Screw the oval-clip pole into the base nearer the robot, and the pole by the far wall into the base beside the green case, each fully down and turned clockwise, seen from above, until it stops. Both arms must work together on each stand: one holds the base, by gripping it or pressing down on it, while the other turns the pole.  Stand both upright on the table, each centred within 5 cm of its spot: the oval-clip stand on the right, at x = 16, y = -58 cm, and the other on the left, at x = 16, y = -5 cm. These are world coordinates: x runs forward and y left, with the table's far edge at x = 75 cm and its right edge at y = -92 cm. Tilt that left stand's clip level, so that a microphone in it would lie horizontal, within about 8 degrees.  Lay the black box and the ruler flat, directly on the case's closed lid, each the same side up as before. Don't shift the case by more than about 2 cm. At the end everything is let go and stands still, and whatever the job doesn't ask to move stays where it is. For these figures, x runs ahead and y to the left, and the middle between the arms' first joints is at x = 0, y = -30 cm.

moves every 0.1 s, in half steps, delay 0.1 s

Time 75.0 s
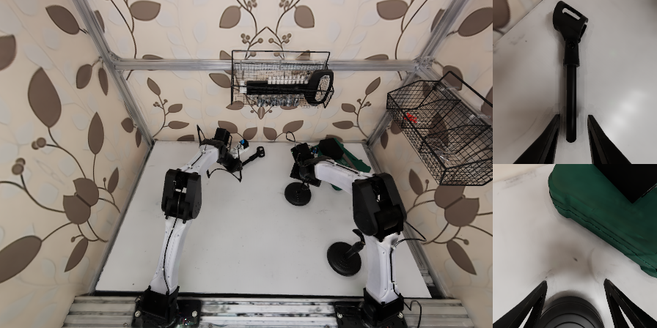C550 R567697390525584549591497459079 L490698405543585530562496422039

R477518490509494498500 L505532516509498498500
R476504478507496500500 L504532515506498498500
R468494454504496499500 L503526510
R462494424 L501524504
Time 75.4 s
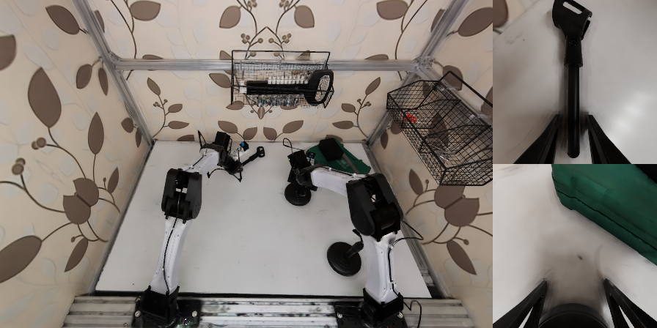C550 R564700389526581553591498459079 L491700407544583534562499422039

R455494401496494501500 L500524503
R453496392496496501500 L500526500
R457494394 L500526500497496502460
R460494395 L499526498497496502460
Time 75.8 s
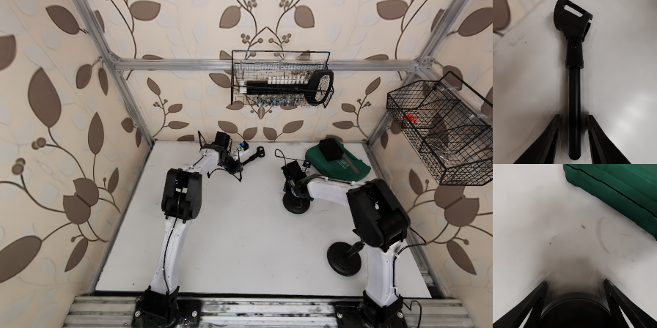C550 R557700374525580554593497462079 L491700407544583535562500422017

R461494396 L499526498497498502483
R464494397 L500524497497498502485
R465494396 L499524496496500501485
R469494393494504502500 L501524494494500502485
